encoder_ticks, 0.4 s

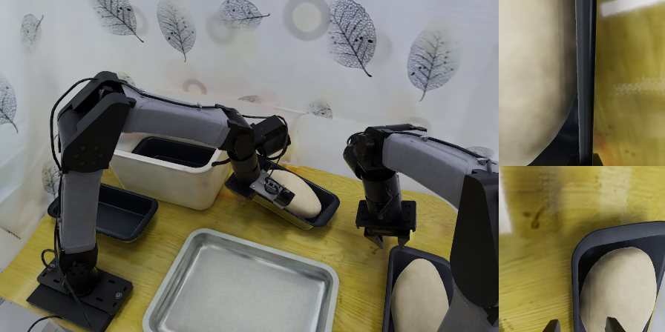R joints 28 101 76 -77 20 31, 263 -246 113, -1 -38 -93, 0 -93 38, 33. L joints -42 111 81 -45 -9 64, 328 74 69, 29 -4 -96, -92 25 -29, 8. Camera -179 -108 692, 66 25 -70, 35 -94 0
2371,3196,2917,1176,2273,2402,33,1571,3310,2967,1534,1947,2772,8

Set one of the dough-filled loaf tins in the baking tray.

2371,3196,2917,1176,2273,2402,33,1568,3275,2983,1534,1941,2765,1
